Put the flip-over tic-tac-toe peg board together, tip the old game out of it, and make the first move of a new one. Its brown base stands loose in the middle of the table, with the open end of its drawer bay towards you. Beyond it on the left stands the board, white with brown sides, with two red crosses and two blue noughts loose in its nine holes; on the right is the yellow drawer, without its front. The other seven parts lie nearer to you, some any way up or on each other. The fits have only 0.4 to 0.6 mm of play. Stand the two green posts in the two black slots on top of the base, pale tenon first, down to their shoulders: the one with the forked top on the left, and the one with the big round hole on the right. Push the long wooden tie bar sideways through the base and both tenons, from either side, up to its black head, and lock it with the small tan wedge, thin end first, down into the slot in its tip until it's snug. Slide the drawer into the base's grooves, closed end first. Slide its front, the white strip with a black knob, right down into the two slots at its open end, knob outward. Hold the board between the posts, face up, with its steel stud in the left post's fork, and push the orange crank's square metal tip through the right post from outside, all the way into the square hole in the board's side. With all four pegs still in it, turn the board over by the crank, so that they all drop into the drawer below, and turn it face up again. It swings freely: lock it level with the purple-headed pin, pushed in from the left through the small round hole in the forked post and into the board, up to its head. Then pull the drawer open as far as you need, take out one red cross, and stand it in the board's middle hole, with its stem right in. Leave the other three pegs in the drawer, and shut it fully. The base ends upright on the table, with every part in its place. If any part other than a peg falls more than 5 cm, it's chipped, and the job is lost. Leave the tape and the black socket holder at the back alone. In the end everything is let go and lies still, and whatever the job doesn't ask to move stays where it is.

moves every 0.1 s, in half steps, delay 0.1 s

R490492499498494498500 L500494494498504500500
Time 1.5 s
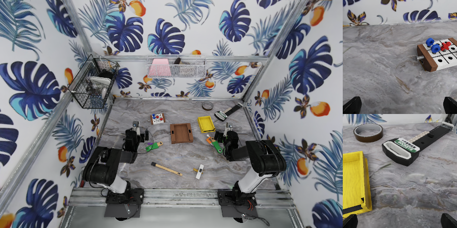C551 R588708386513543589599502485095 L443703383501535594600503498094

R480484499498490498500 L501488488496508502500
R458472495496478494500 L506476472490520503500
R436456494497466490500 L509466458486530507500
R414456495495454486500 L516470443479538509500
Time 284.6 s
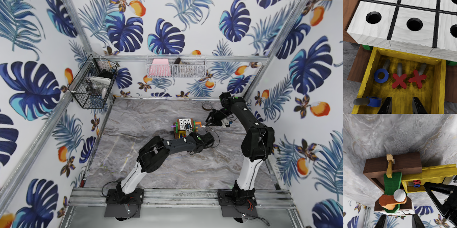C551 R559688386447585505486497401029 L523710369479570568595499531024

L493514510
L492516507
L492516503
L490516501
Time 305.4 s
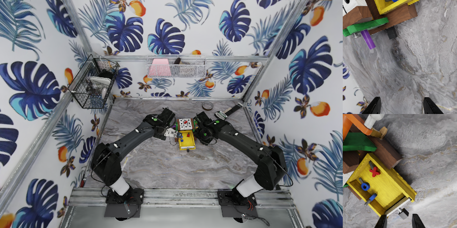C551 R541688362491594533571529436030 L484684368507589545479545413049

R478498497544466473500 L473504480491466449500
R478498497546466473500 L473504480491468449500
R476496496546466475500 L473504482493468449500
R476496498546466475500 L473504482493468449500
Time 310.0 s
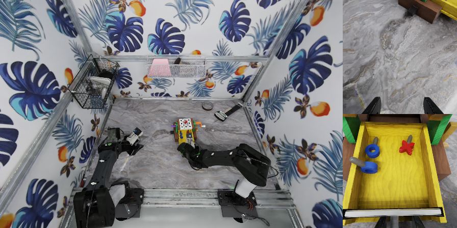C551 R524710361497565576600499505030 L449694352550569552572500431049

R479488547499494508500
R480490537499494508500
R482488535499494508500
R482488533499496508500
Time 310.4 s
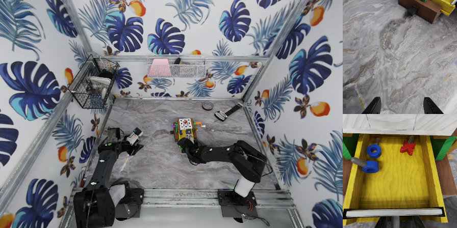C551 R523710367497565576600499505030 L450694352550569552572500431049

R482488529499496508500
R482490527502496506500
R482490529502496506500
R484488529501496508500
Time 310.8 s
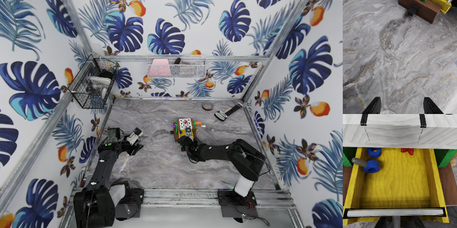C551 R522710370496565576600499505030 L449694352550569552572500431049

R486488527499498508500
R487490523499498508500
R485490521499498508500
R487490517500496506500
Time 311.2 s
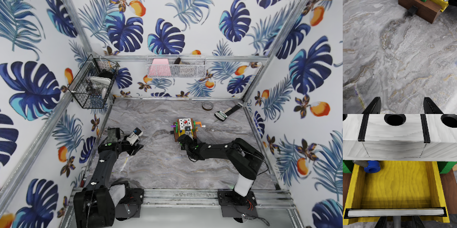C551 R522710372496565576600500505030 L450694352550569552572500431049

R487490515500496506500
R487490513500496506500
R487490513499498508500
R487490513499498508500
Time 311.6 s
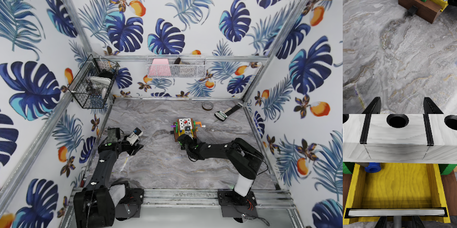C551 R522710372496565576600499506030 L449694352550569552572500431049

R489490511502498506500
R492492507
R494494504
R496494504
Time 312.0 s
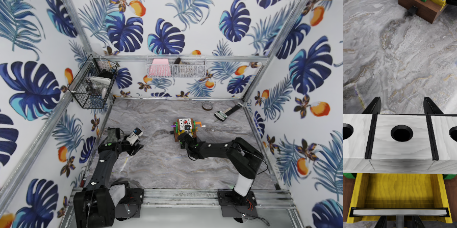C551 R521710373494565576600501507030 L449694352550569552572500431049

R496494504
R498494504
R498494504
R498494504
R498494504
R498494504
R498494504
R498494504
R498496504
R500496498
R500496494500500500500
R501488484
R502480476
R506470462
R509458448
R534456436496494496500
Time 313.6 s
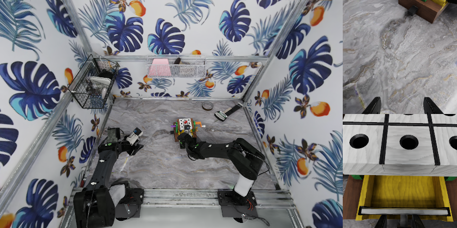C551 R520706373492564577600503508030 L449694352550569552572501431049

R559464426492488494500
R590482434489478487500
R600498444487470485500
R601510456487464483500
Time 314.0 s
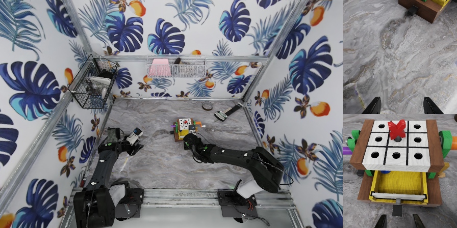C551 R526695366485560579599508514030 L449694352550569552572500431049

R587520459485462483500
R565524458485460483500
R549530459483462485500
R539536456483466485500
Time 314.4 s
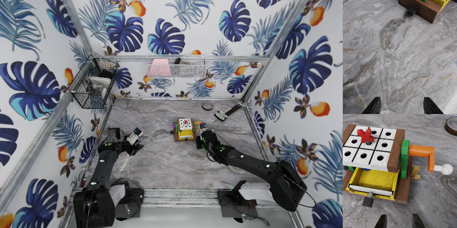C551 R540690366477559577597505525030 L449694352550569552572500431049

R533540456483470487500
R527542456483474489500
R523542457483478491500
R519540459483480491500
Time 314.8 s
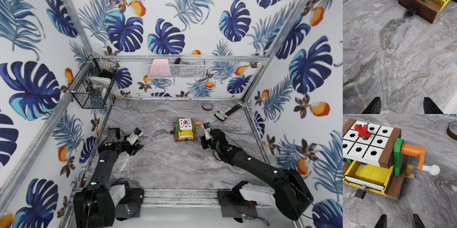C551 R545689365471560574594503534030 L449694352550569552572500431049

R519540459483482491500
R520540461482484493500
R520540461482484493500
R515540461482486495500
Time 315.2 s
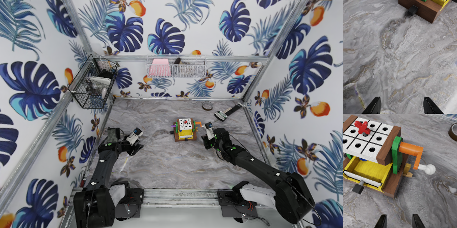C551 R548689365468561573592502539030 L449694352550569552572500431049

R509542458482488495500
R505542458482490495500
R505542460482494495500
R506542462482496495500
